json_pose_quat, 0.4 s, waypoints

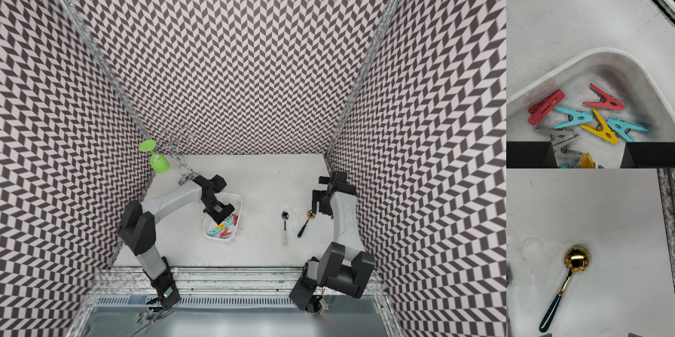R 228 -385 137, 29 -8 -95, -18 -98 2, 74. L 261 102 79, -20 -26 -94, -74 67 -2, 14. Camera -113 -88 881, 64 2 -77, 0 -100 -2
{"right": {"position": [0.228, -0.385, 0.137], "rotation": [0.025, 0.985, -0.087, 0.148], "gripper": 0.074}, "left": {"position": [0.261, 0.102, 0.079], "rotation": [0.147, 0.398, -0.902, 0.077], "gripper": 0.014}}

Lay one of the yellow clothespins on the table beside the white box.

{"right": {"position": [0.229, -0.385, 0.137], "rotation": [0.027, 0.985, -0.085, 0.146]}, "left": {"position": [0.259, 0.104, 0.109], "rotation": [0.131, 0.392, -0.904, 0.106], "gripper": 0.000}}
